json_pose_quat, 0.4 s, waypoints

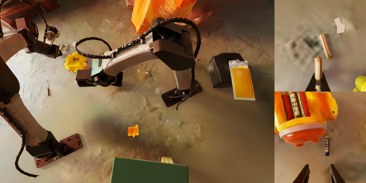R 203 -40 46, 40 -21 -89, -55 -83 -5, 37. L 471 176 17, 24 -31 -92, -68 -73 7, 8. Camera -122 -20 701, 30 -13 -94, -42 -91 -1
{"right": {"position": [0.203, -0.040, 0.046], "rotation": [0.040, 0.930, -0.286, 0.228], "gripper": 0.037}, "left": {"position": [0.471, 0.176, 0.017], "rotation": [0.102, 0.915, -0.350, 0.173], "gripper": 0.008}}

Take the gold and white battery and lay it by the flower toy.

{"right": {"position": [0.198, -0.055, 0.039], "rotation": [0.073, 0.931, -0.274, 0.228], "gripper": 0.038}, "left": {"position": [0.476, 0.190, 0.011], "rotation": [0.065, 0.918, -0.352, 0.167], "gripper": 0.000}}
